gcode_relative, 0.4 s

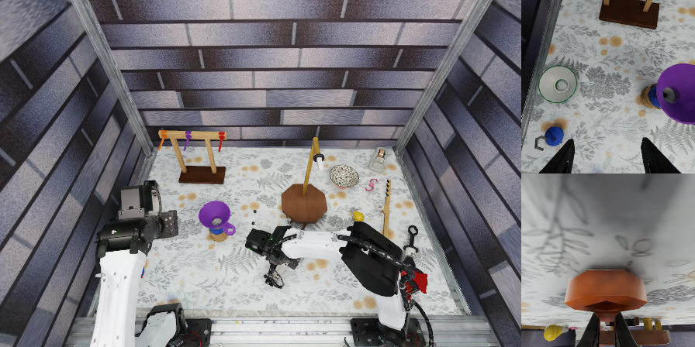R 242 -39 19, 41 -27 -87, 55 84 0, 14. L 239 334 229, 56 8 -82, 13 -99 0, 61. Camera -120 59 893, 63 0 -78, 0 -100 0

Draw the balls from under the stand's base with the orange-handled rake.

T1 G91 G1 X-17.3 Y7.2 Z0.1 A0.3 B-0.2 C0.6 S0.0
T2 G91 G1 X0.0 Y0.0 Z0.0 A0.0 B0.0 C0.0 S61.4
